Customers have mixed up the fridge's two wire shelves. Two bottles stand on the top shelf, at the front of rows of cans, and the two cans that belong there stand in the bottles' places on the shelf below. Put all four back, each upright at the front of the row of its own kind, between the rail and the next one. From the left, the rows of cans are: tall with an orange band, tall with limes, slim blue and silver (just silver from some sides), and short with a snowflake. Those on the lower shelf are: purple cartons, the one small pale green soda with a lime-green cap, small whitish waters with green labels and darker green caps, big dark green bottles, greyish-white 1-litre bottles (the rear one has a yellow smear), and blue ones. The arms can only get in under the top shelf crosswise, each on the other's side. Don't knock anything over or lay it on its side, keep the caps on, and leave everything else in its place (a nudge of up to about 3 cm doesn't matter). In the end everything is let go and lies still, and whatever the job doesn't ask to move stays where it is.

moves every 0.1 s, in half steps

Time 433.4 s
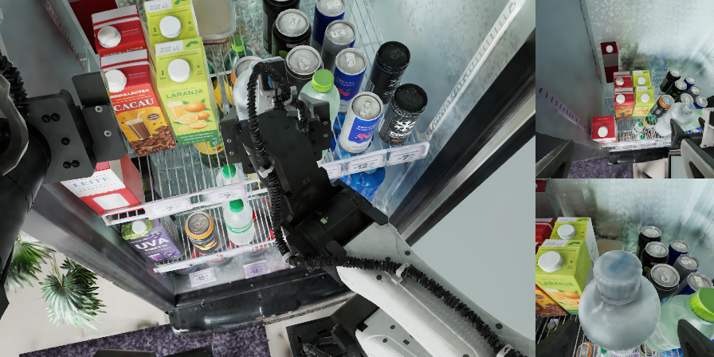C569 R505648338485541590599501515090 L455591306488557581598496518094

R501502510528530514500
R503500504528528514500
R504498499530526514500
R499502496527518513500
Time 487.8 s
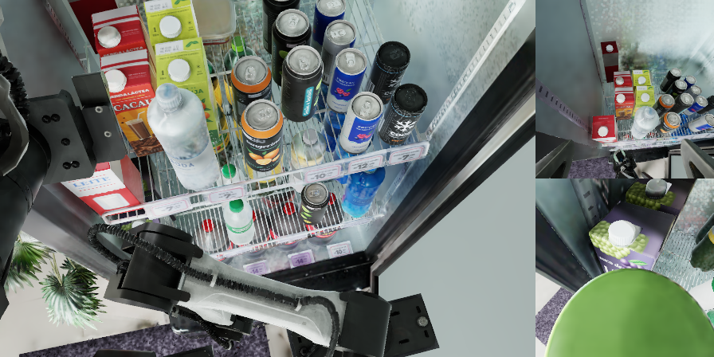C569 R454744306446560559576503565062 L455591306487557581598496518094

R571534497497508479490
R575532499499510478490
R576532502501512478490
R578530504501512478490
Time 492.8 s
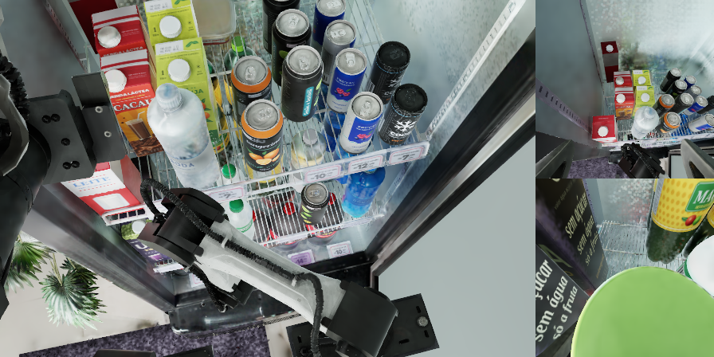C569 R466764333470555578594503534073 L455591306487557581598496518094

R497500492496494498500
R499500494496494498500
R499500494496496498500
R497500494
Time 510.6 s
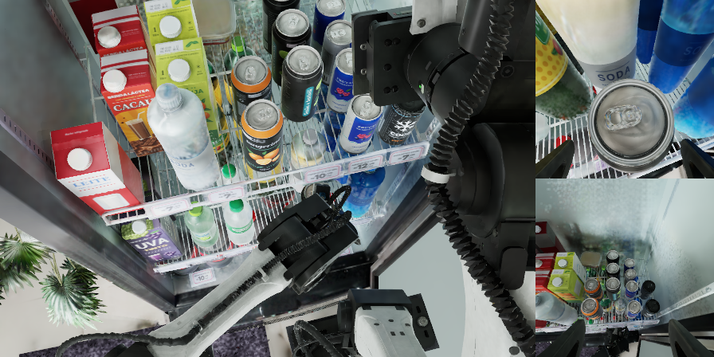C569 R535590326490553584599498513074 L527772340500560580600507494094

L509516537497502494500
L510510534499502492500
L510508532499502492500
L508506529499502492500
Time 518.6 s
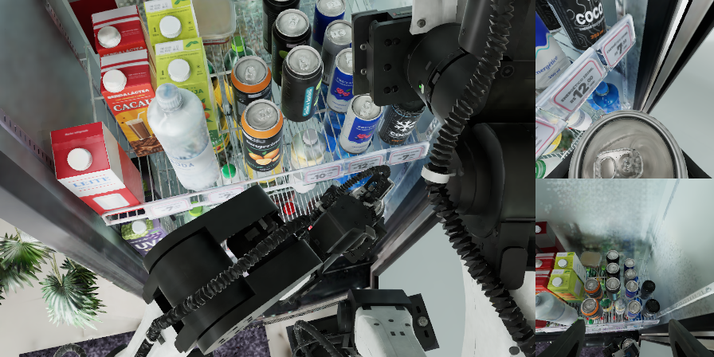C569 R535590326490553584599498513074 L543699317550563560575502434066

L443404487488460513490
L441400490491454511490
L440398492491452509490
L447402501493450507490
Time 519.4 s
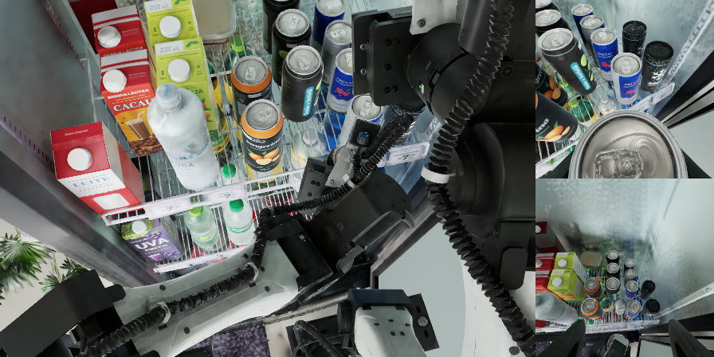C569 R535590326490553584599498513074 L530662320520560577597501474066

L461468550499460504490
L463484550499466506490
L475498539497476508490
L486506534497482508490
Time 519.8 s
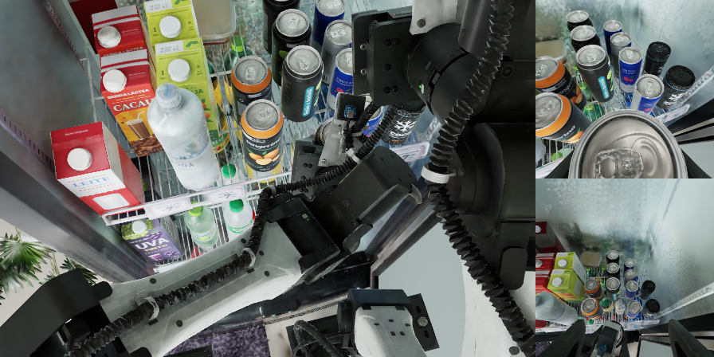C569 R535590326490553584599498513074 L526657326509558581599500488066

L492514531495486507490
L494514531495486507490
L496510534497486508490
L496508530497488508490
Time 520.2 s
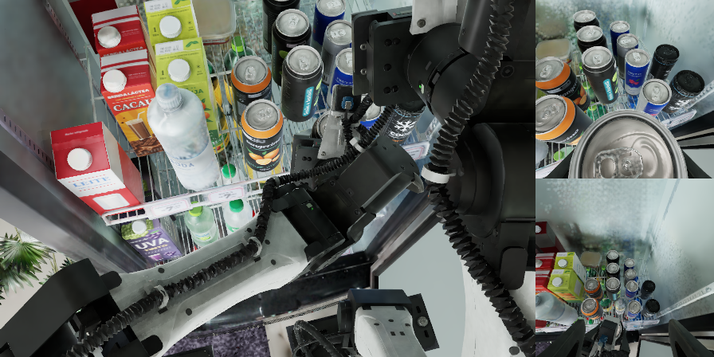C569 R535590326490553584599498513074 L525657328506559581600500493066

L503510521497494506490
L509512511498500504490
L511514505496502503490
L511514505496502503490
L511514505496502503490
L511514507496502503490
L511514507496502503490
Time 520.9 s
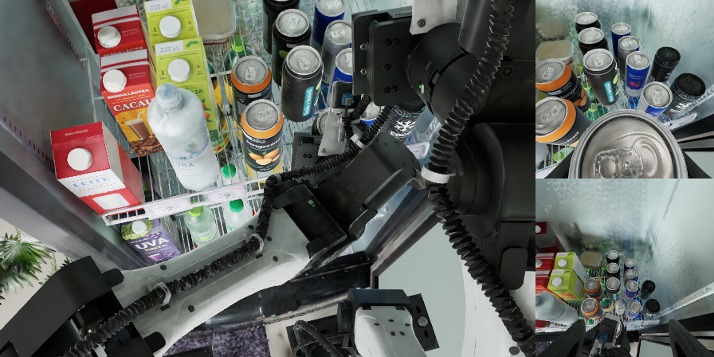C569 R535590326490553584599498513074 L525657329505559581600500494066

L511512505
L509510505
L508502503
L504498502
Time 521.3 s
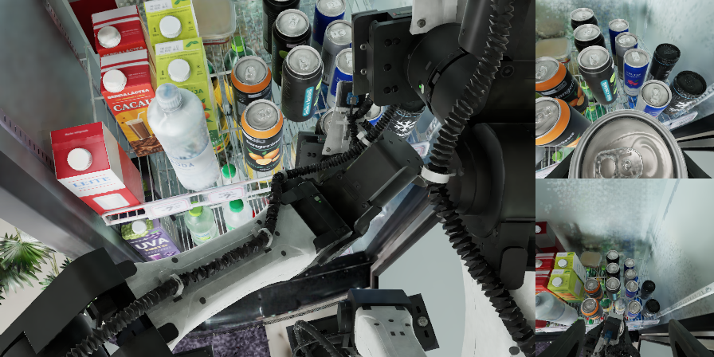C569 R535590326490553584599498513074 L526658330505560580600501493066

hold
L498504500
L496506498
L496504499
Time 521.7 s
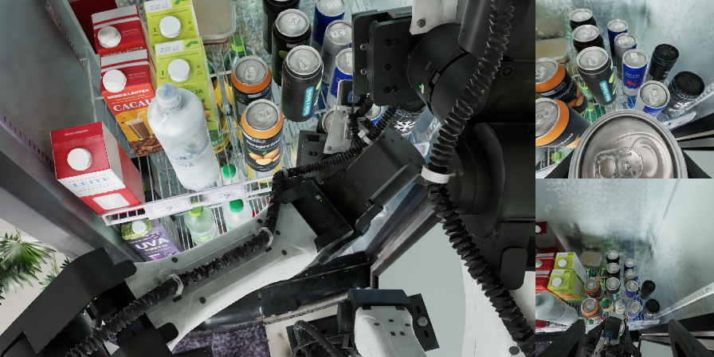C569 R535590326490553584599498513074 L527658330505560580600501493066

L498504500
hold
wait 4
L481504520502488502490
L465508538501474504490
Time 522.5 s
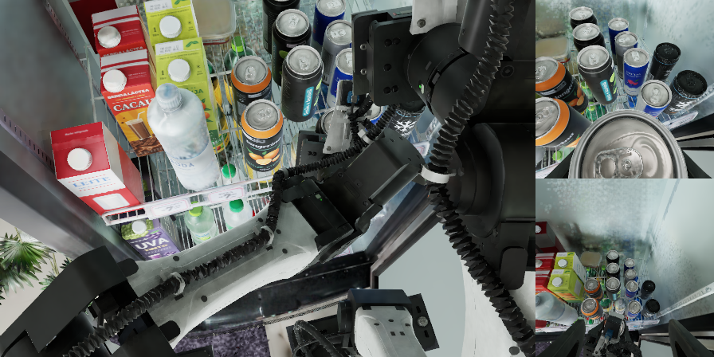C569 R535590326490553584599498513074 L526659331504561579600502494066

L456510563503462504490
L452504579507456505490
L460496563510462503490
L468500564512464500490
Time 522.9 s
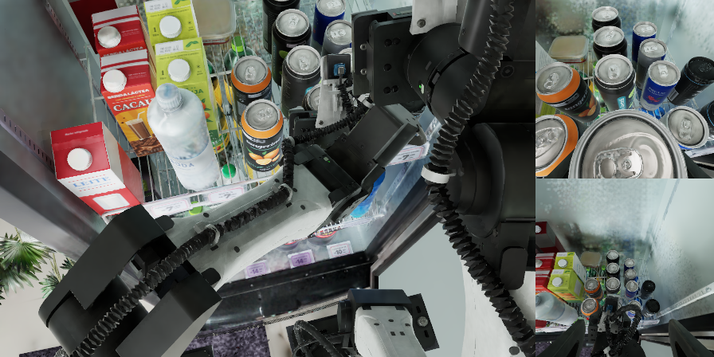C569 R535590326490553584599498513074 L521662342490560579599503511066

L477508568513466496490
L483508552511474495490
L486530534511480495490
L492546517513488496490
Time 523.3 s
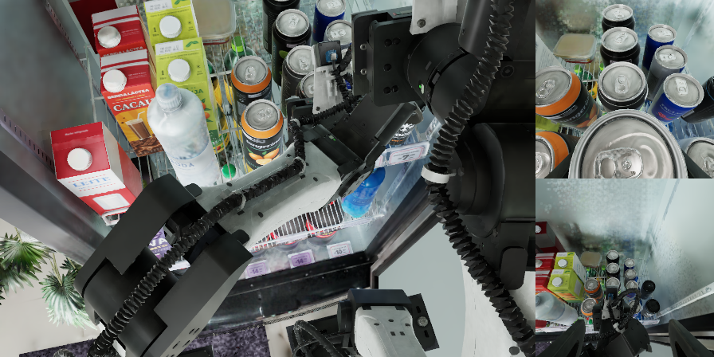C569 R535590326490553584599498513074 L520667349483560578598502520066

L495556507512492498490
L488568498506492501490
L483550492503492504490
L485538488499496506490
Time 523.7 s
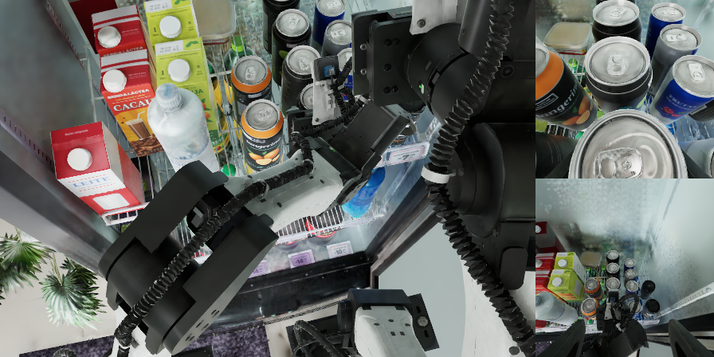C569 R535590326490553584599498513074 L520676349483560578598502520066

L490530485497498506490
L492532481495500507490
L493536479493502507490
L493532479495502507490
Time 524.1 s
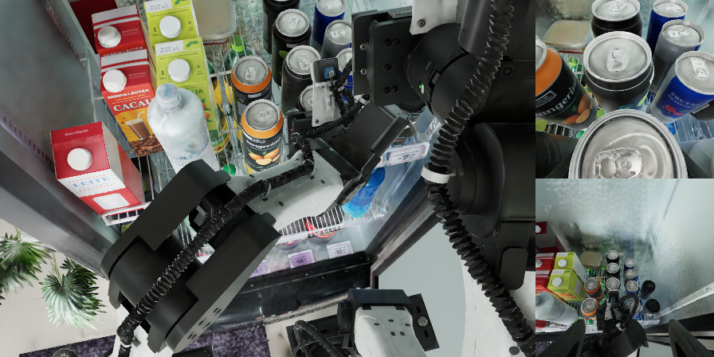C569 R535590326490553584599498513074 L520677349482560578598503520066

L491532479495500507490
L491532479495500507490
L488532480495500507490
L488532480495500507490
L488532480495500507490
L488532480493500507490
L488532480491500509490
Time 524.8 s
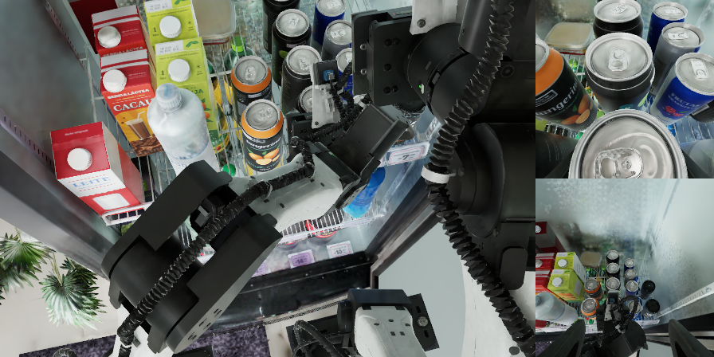C569 R535590326490553584599498513074 L520677349482559579598502521066

L488530482489502509490
L488530482489502507490
L493512489494500503490
L497494496498500502490
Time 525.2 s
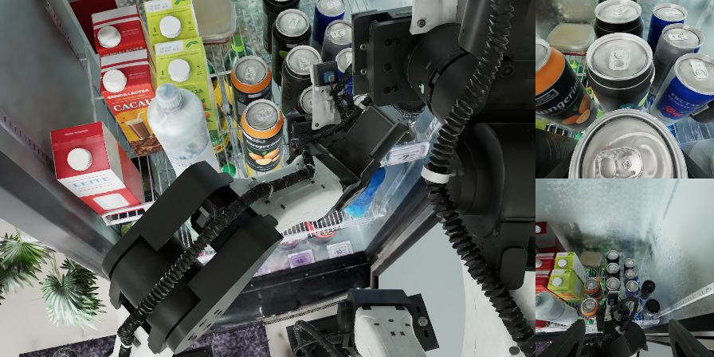C569 R535590326490553584599498513074 L520677349482558579598502521066

L497494496498500502514
L497496496498500502513
L497496496498500502512
L498494498
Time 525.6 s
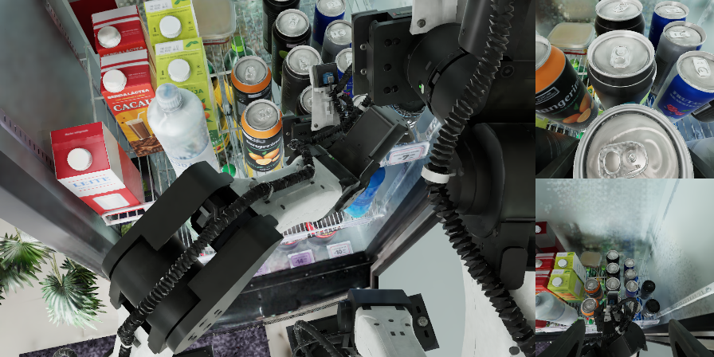C569 R535590326490553584599498513074 L520677348482558579598502521078

L498492498
L498492498
L498492498
L500492500
L500490500
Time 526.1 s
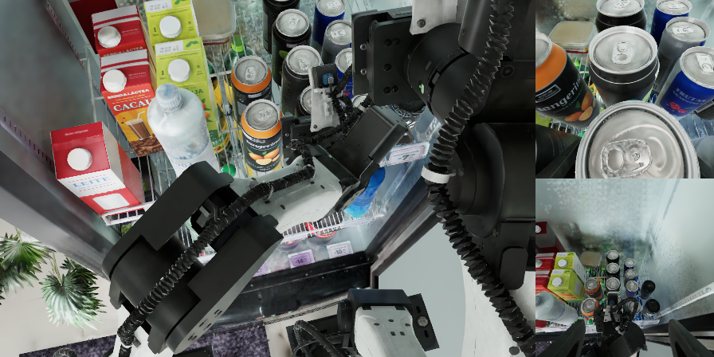C569 R535590326490553584599498513074 L519678348481559578598504521078

L502488502
L504486502
L503486504
L503486504
L503486504
L503486504
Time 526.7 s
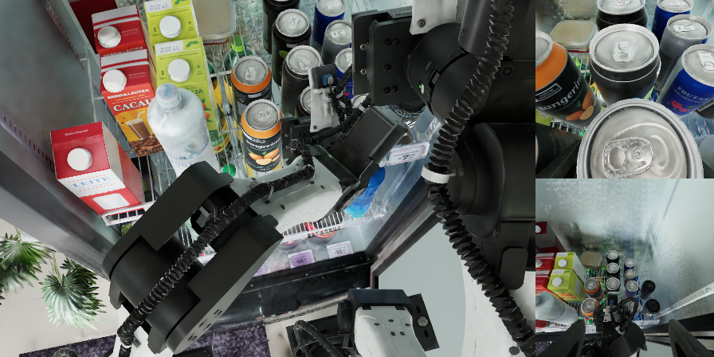C569 R535590326490553584599498513074 L519678348480559578598504521078

L503488504
L503490504
L504494502
L504496502
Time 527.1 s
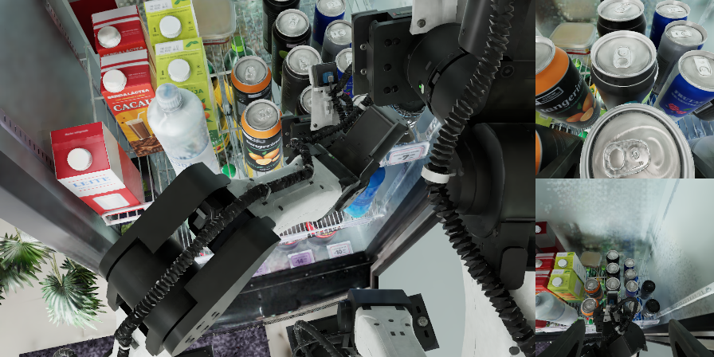C569 R535590326490553584599498513074 L519677348481559579598503521078

hold
hold
hold
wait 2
L497496479498498502500
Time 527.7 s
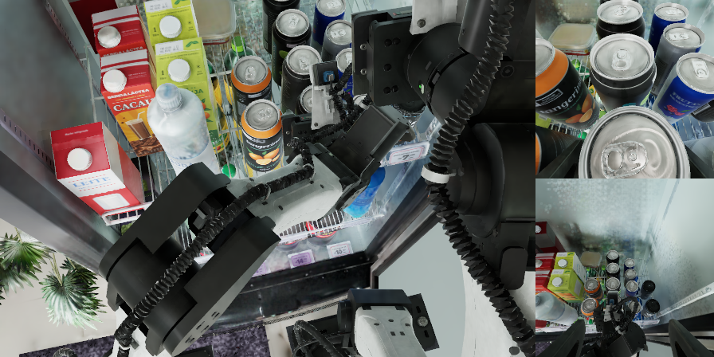C569 R535590326490553584599498513074 L520676348481559579598503521078

L493488461498494504500
L496480449
L497476445501498504500
L493482443
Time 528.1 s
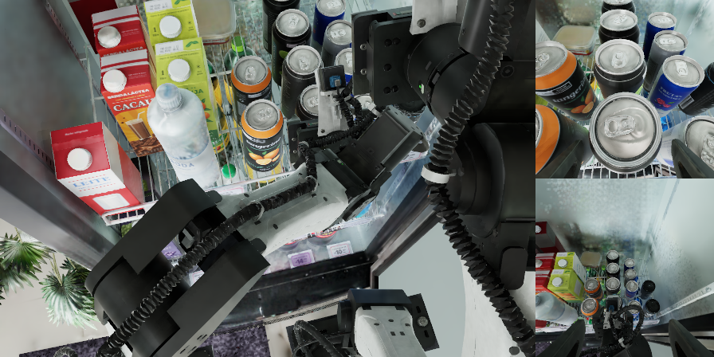C569 R535590326490553584599498513074 L522670343483558580598500521078

L486490438501500506500
L471488426503508508516
L456482416505514509516
L439478428505516507509
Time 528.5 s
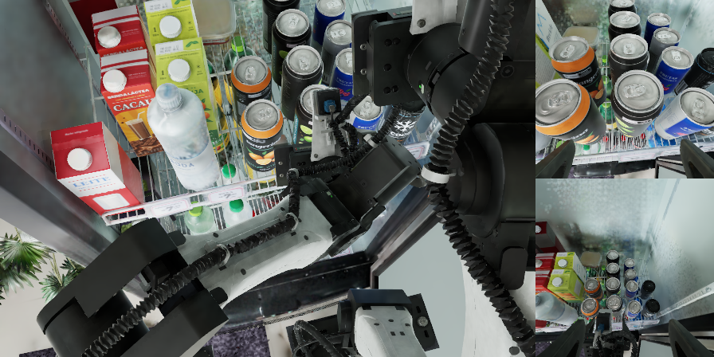C569 R535590326490553584599498513074 L518666331486557581599500517093

L432474445508518503500
L442484464508518503500
L444496469505520505500
L439500474505520505500
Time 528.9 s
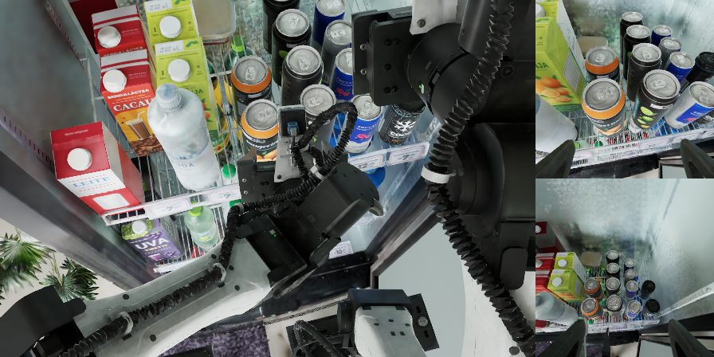C569 R535590326490553584599498513074 L507660324492553585599498510093

L443504477503520504500
L442498479506522503500
L442498480510524503500
L452506484507522505500
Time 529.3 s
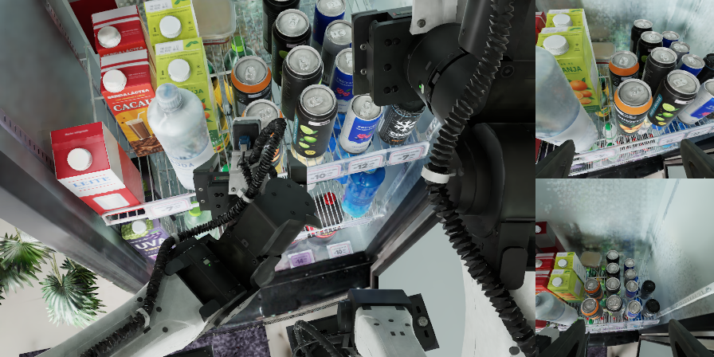C569 R535590326490553584599498513074 L495657320497549587600497505093

L455506488509520505500
L464504495510520503500
L462508495510518503500
L482506498508518503500
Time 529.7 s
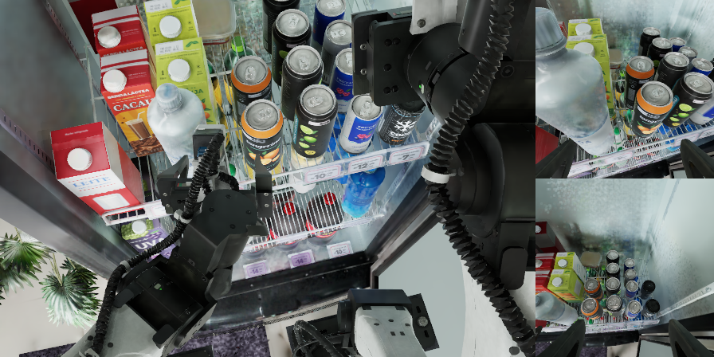C569 R535590326490553584599498513074 L485656318500544590600496502093

L492508499505516505500
L494512501503512504500
L488516502503508504500
L488514502504508502500
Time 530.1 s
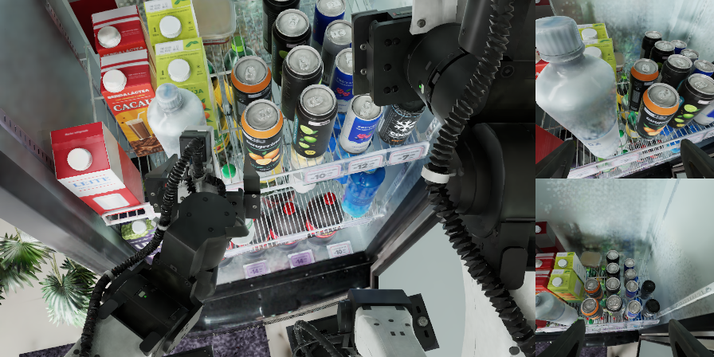C569 R535590326490553584599498513074 L482655319501543590600497501093

L492512503504508502500
L492510501504508501500
L498510502504508501500
L498516500502504502500
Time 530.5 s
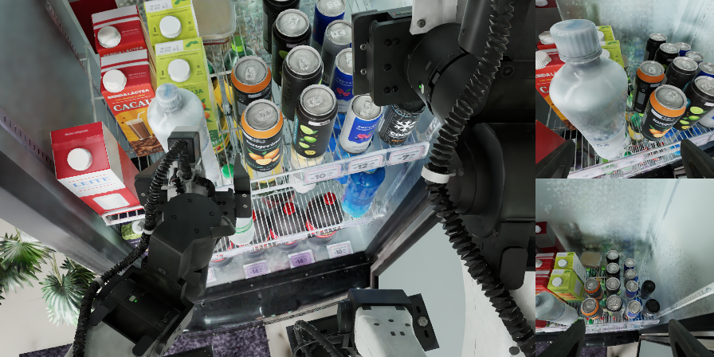C569 R535590326490553584599498513074 L480655319500541591600497502093

L498518502498500502500
L500518500
L500518500
L500518500
L500518500
L500518500
L500518500
L500518500
L500516502
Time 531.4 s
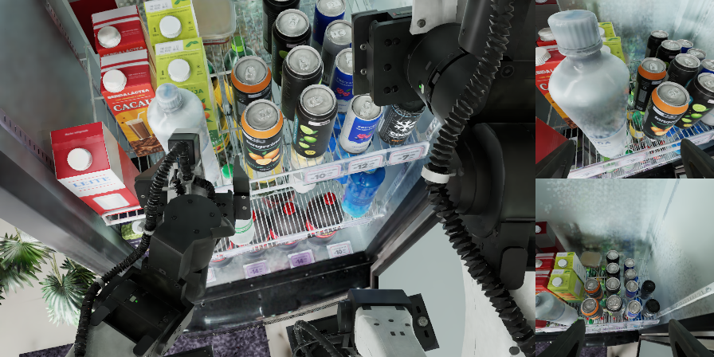C569 R535590326490553584599498513074 L479657318499543590600498502093

L502508502
L501498504
L502496502
hold
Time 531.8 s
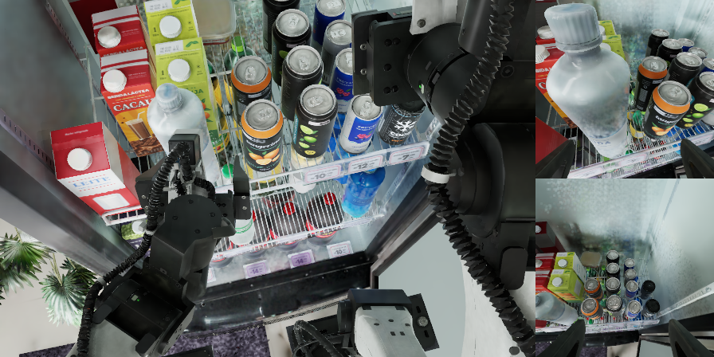C569 R535590326490553584599498513074 L479657319499542591600497502093

hold
hold
hold
L503492504506514501500
L507480509514524502500
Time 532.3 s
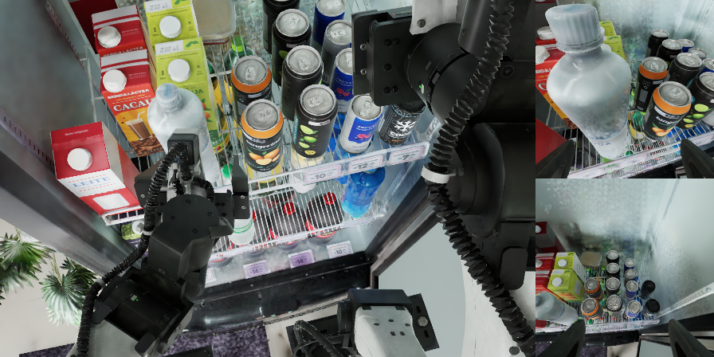C569 R535590326490553584599498513074 L478658319500542591600498501093

L492468517522528503500
L487450521530528502500
L478456531528520502500
L475466537524516503500
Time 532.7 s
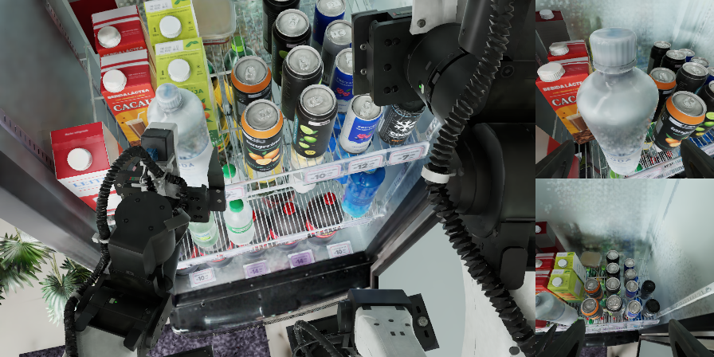C569 R535590326490553584599498513074 L471655323504533594600498496093

L486476543518510504500
L496484544512504504500
L511486542510506501500
L511476542512504500500
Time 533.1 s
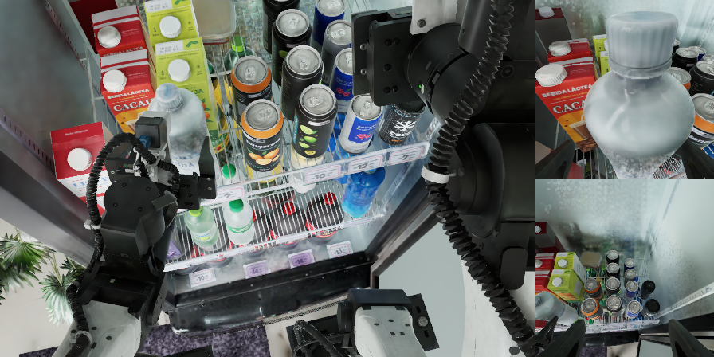C569 R535590326490553584599498513074 L468659328503535594600501496093

L513466544514504498500
L511462544514504498500
L509456539514504498500
L508462533512504500500
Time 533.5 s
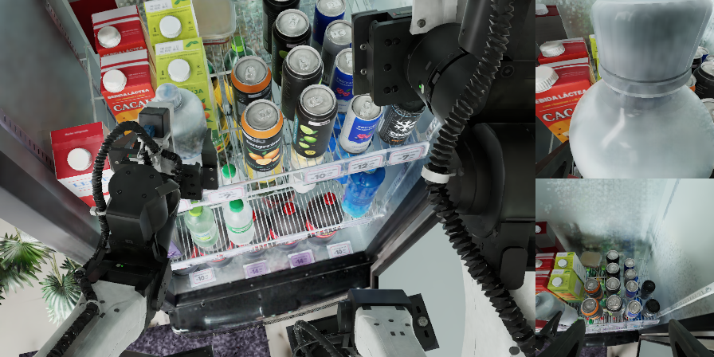C569 R535590326490553584599498513074 L469660332504534594600500496093

L508468529510502499500
L508476529508502499500
L509474525508502499500
L508474519506502499500
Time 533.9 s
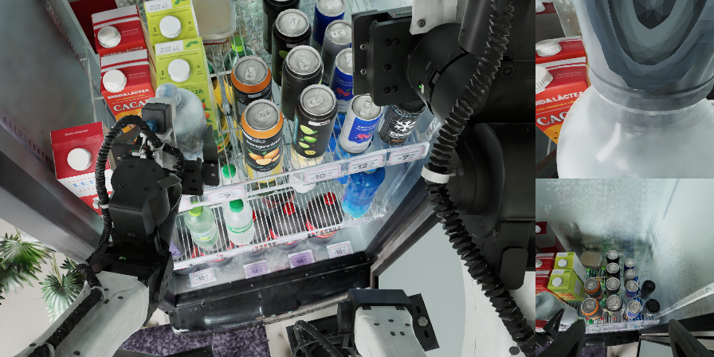C569 R535590326490553584599498513074 L469662334504535593600501496093

L506474513506502499500
L507476511
L507476511
L507476511
L507476511
L507476511
L507476511
L507480509
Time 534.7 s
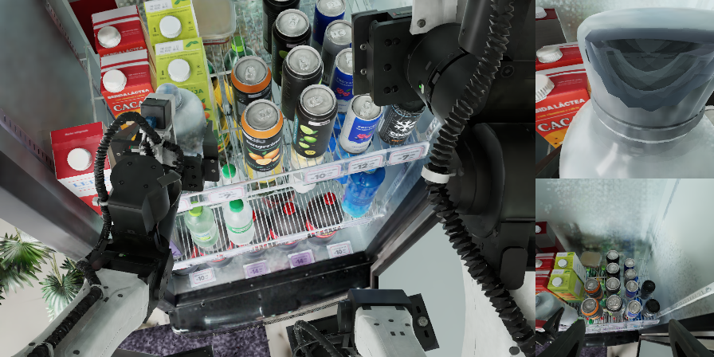C569 R535590326490553584599498513074 L469659335504534594600500496093

L505488505
L504496501
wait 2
L504502497498498500500
L509504493
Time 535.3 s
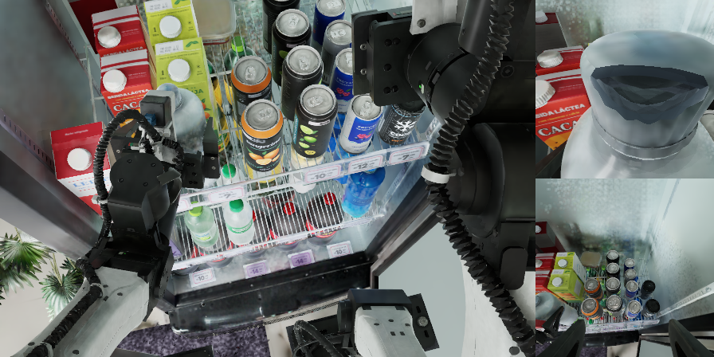C569 R535590326490553584599498513074 L470659335505533594600500495093

L507504493
L501504494
L495504495498494500460
L493504495498494500460
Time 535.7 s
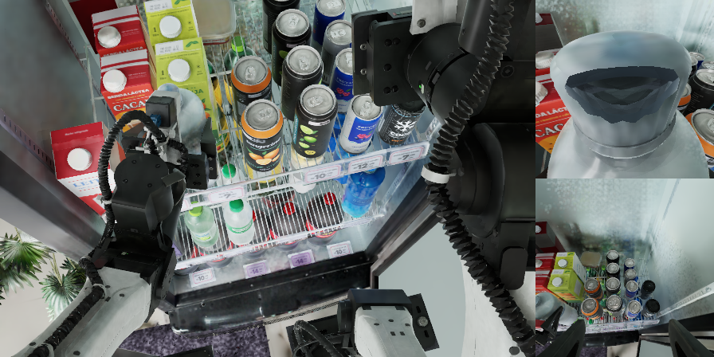C569 R535590326490553584599498513074 L471659335505533594600500494075

L495504495498494500460
L497504496498496500460
L495504495498496500460
L497504496498496500460
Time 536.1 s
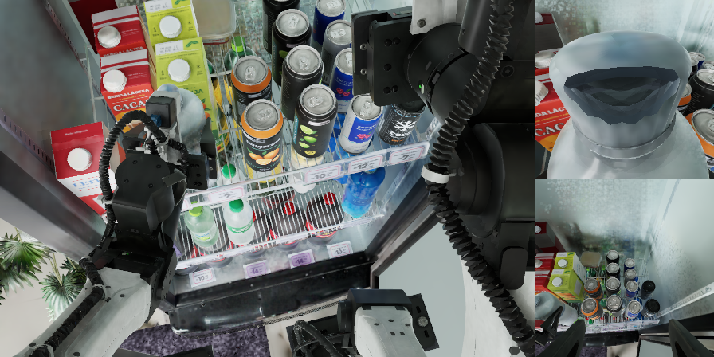C569 R535590326490553584599498513074 L471659335505533594600500495074

L499460508517498496490
L502416518533500494490
L502416518533500494490
L502416518533500494490
L502416518533500494490
L502416518533500494490
L502416518533500494490
L502416518533500494490
L502418518533500494490
L502418518531500494490
L500422514527502495490
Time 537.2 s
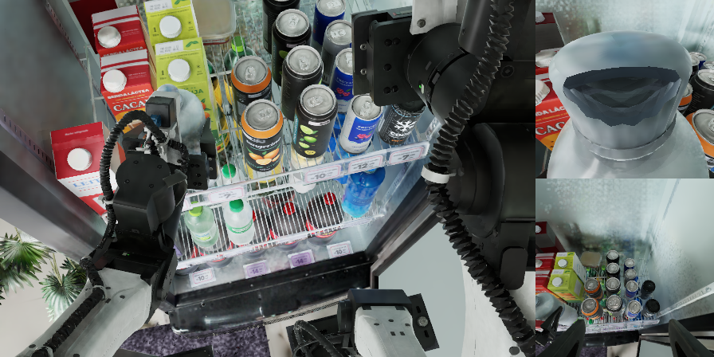C569 R535590326490553584599498513074 L471659335504533594600500495074

L501426510521502497490
L505428511521502497490
L506428515523502495490
L506430519525502495490
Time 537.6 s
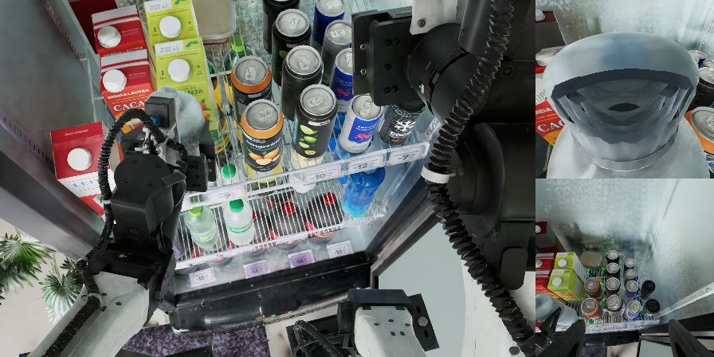C569 R535590326490553584599498513074 L471658334504535594600500495074

L506430519525502495490
L506430519525502495490
L506430519525502495490
L506432517525502495490
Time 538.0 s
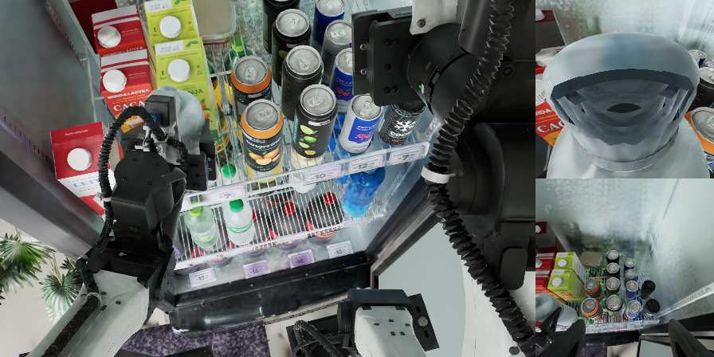C569 R535590326490553584599498513074 L471658334504535594600501495074

L506434517525502495490
L504438515525502495490
L502448512521502497490
L503458508519500496490
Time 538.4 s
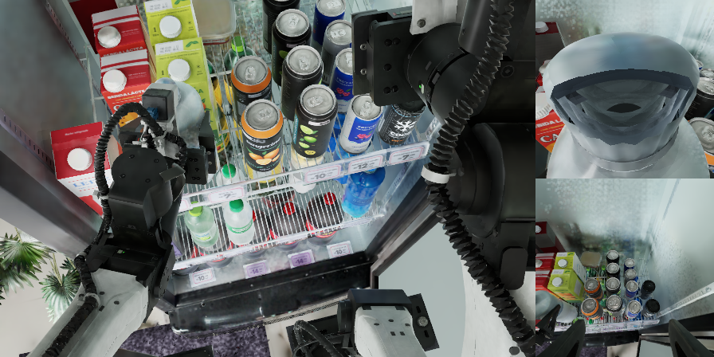C569 R535590326490553584599498513074 L471654335505532595600500495074

L501464508517500496490
L501466508516500498490
L501468506516500498490
L498464502506498499490
L496464498496498499490
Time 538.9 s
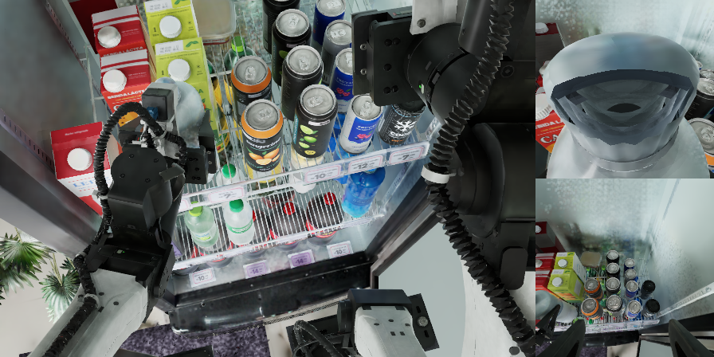C569 R535590326490553584599498513074 L471653335505532595600500495074

L503444492
L511432489498502500490
L532434472500510498490
L552442452498516498490
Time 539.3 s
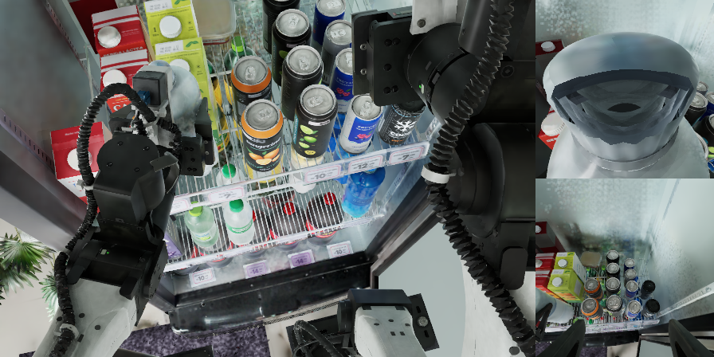C569 R535590326490553584599498513074 L473641333507531595600500493074

L570460442498522498490
L574474443498524498490
L563484452499518496490
L560488457501518496490
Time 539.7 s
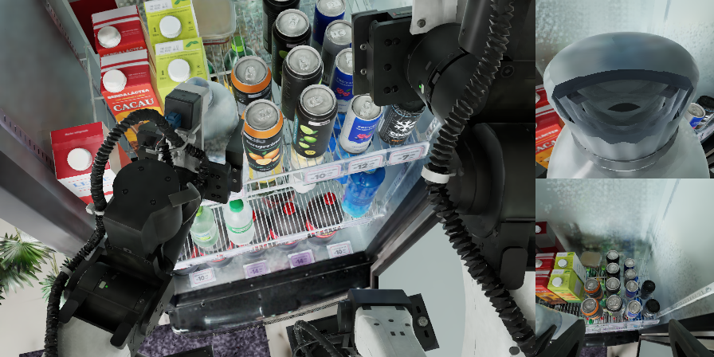C569 R535590326490553584599498513074 L486636324523530593597499476074

L563484462505518493490
L567480464507518491490
L572478471512520487490
L575482477514520484490
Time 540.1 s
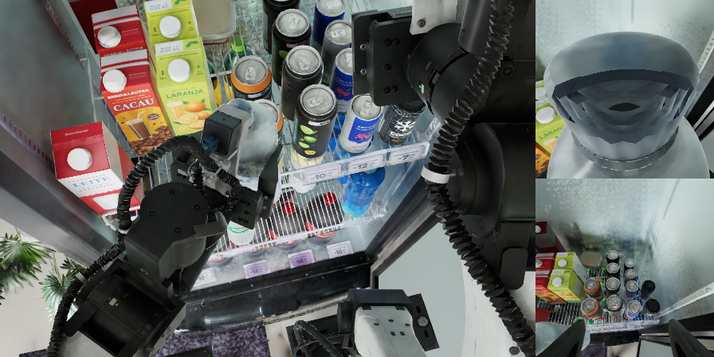C569 R535590326490553584599498513074 L498634316538529588592499461074

L577480484516520482490
L582488488519522480490
L588504491516526482490
L586520491514526486490
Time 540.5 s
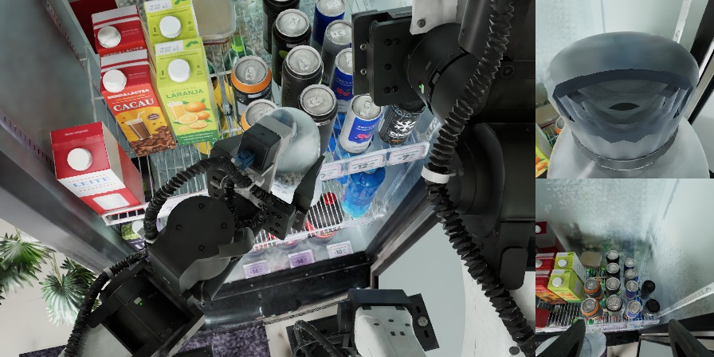C569 R535590326490553584599498513074 L511632314551521583586497448074

L586538491513528490490
L586544491515530492490
L582540490517530492490
L575540494517528494490
